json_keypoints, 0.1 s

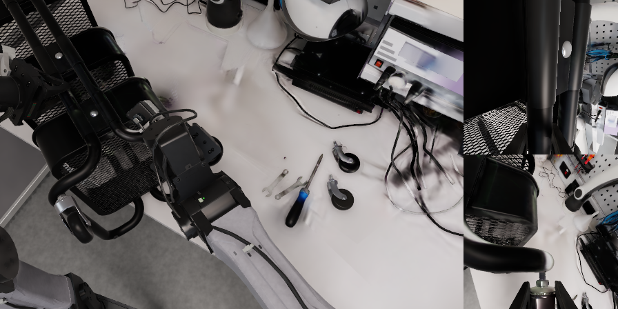R 337 146 366, 67 44 -60, 73 -54 42, 27. L 350 399 371, 65 -28 -71, 58 -42 70, 23. Camera 70 -39 969, 39 13 -91, 32 -95 0
{"right": {"points": [257.1, 93.6, 438.0, 320.0, 159.1, 356.0, 354.4, 133.6, 375.7]}, "left": {"points": [272.2, 432.3, 455.5, 362.9, 389.8, 386.1, 337.9, 407.9, 355.7]}}

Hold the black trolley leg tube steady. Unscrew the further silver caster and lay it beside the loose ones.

{"right": {"points": [255.1, 93.0, 441.4, 327.2, 151.3, 364.6, 341.9, 140.5, 372.8]}, "left": {"points": [271.0, 430.2, 457.1, 355.3, 392.4, 379.9, 343.8, 400.7, 365.8]}}
